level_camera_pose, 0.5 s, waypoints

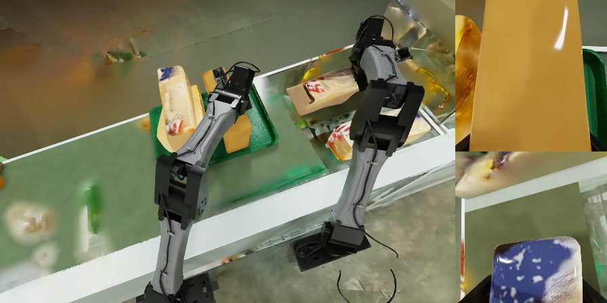R 419 687 609, 47 80 37, 19 32 -93, 82. L -64 676 506, -20 77 60, 93 -3 35, 84. Camera 770, -8 90 44, 100 9 0
R605672402547580537519532407082 L484669376480577560593497535084

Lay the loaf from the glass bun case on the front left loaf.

R603672402547580538521532407042 L484672376481578560594497534043
